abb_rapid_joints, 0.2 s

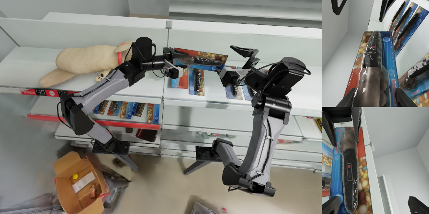R joints -15 48 77 -32 -56 -76, 234 -213 484, 75 66 -3, 22 -21 95, 92. L joints -41 84 83 -2 35 74, 282 -70 429, 25 -97 -6, -31 -2 -95, 50. Camera -195 4 842, 51 3 -86, 7 -100 1
T_ROB_R: MoveAbsJ [-15.2,48.2,76.5,-31.8,-55.7,-76.0], vmax, fine, tool0;
T_ROB_R: g_MoveTo 92.0;
T_ROB_L: MoveAbsJ [-41.3,84.2,83.4,-2.3,34.7,73.9], vmax, fine, tool0;
T_ROB_L: g_MoveTo 49.9;

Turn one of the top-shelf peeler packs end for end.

T_ROB_R: MoveAbsJ [-14.7,47.9,74.2,-27.2,-61.1,-82.5], vmax, fine, tool0;
T_ROB_L: MoveAbsJ [-40.6,79.1,79.4,5.5,32.4,82.2], vmax, fine, tool0;
T_ROB_L: g_MoveTo 7.2;
